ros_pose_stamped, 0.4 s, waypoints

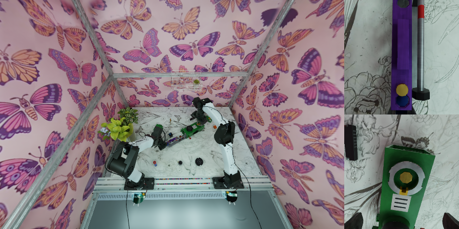R 443 -151 130, 7 -4 -100, -78 -63 -3, 91. L 276 131 39, 23 -43 -87, -87 -50 1, 12. Camera -114 77 889, 65 0 -76, -1 -100 0
right_pose: {position: {x: 0.4426, y: -0.1513, z: 0.1299}, orientation: {x: 0.901, y: -0.431, z: 0.042, w: 0.003}}
right_gripper: {position: 0.0912}
left_pose: {position: {x: 0.2763, y: 0.1311, z: 0.0391}, orientation: {x: 0.839, y: -0.482, z: 0.215, w: 0.131}}
left_gripper: {position: 0.0119}

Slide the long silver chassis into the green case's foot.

right_pose: {position: {x: 0.4479, y: -0.1565, z: 0.1051}, orientation: {x: 0.866, y: -0.500, z: -0.001, w: -0.003}}
right_gripper: {position: 0.0923}
left_pose: {position: {x: 0.2763, y: 0.1312, z: 0.0391}, orientation: {x: 0.839, y: -0.482, z: 0.215, w: 0.131}}
left_gripper: {position: 0.0000}
